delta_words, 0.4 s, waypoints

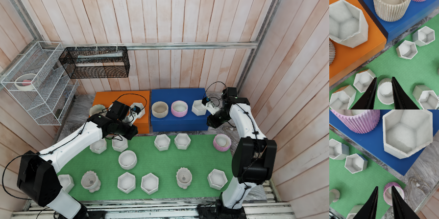R 226 731 519, -27 91 31, 80 3 61, 30. L -164 725 467, 30 86 41, 82 -2 -57, 29. Camera 885, -1 77 64, 100 1 0

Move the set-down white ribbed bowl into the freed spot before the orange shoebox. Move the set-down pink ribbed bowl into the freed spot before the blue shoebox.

R right 52 down 75 near 89 tipaway 3 ccw 2 tipleft 1 open 1 L left 18 down 86 near 128 tipaway 1 ccw 6 tipleft 1 open 1
